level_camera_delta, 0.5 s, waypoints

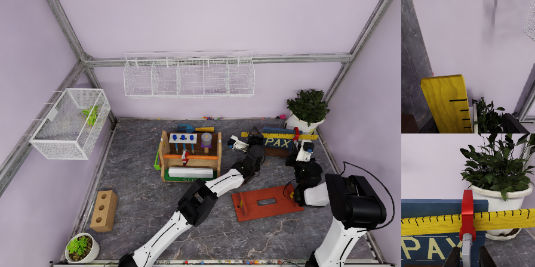R 412 742 531, 12 0 99, 99 0 -12, 18. L 238 746 610, 18 1 98, 0 -100 1, 59. Camera 872, -1 77 64, 100 2 0

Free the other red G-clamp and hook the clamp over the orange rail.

R498500499500500499499 L503495496500501501455
